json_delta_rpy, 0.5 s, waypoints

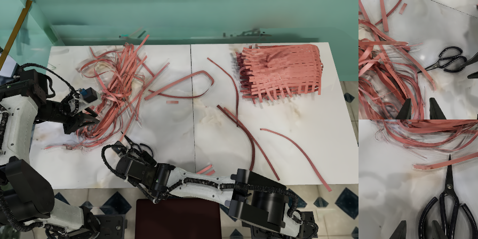R 208 189 50, 45 50 -74, 75 -67 0, 28. L 320 288 162, 14 -63 -77, -93 -34 11, 21. Camera 29 28 888, 36 -1 -93, -1 -100 0

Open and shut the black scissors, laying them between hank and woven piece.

{"right": {"position": {"x": -2.2, "y": -8.7, "z": -12.7}, "rotation": {"roll": -1.3, "pitch": 0.4, "yaw": -0.6}, "grip": 0.31}, "left": {"position": {"x": -0.2, "y": -0.2, "z": 0.2}, "rotation": {"roll": -0.1, "pitch": 0.1, "yaw": 0.0}, "grip": 0.21}}
